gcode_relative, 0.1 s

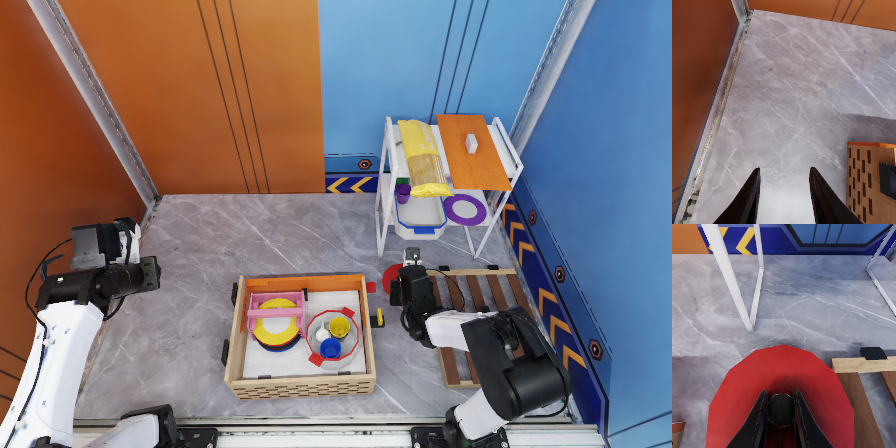R 374 -233 72, 83 -3 -55, -3 -100 1, 21. L 291 357 238, 62 11 -77, 18 -98 1, 40. Camera -140 -52 891, 65 0 -76, -1 -100 -1

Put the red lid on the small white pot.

T1 G91 G1 X-6.0 Y-4.7 Z4.0 A0.1 B-0.2 C-0.9 S14.4
T2 G91 G1 X0.0 Y0.0 Z0.0 A0.0 B0.0 C0.0 S39.7
